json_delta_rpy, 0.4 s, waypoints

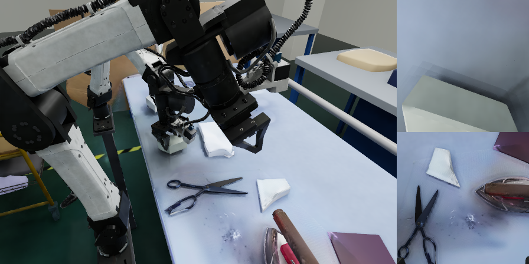R 283 -348 306, 48 -1 -88, -1 -100 1, 94. L 224 1 33, 6 -9 -99, -85 -52 0, 57. Camera 81 -664 570, 28 76 -59, 94 -34 0

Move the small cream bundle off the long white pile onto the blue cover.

{"right": {"position": {"x": 0.0, "y": 0.0, "z": 0.1}}, "left": {"position": {"x": 0.6, "y": -1.3, "z": -2.0}, "rotation": {"roll": -0.2, "pitch": -0.1, "yaw": 0.0}, "grip": 0.54}}
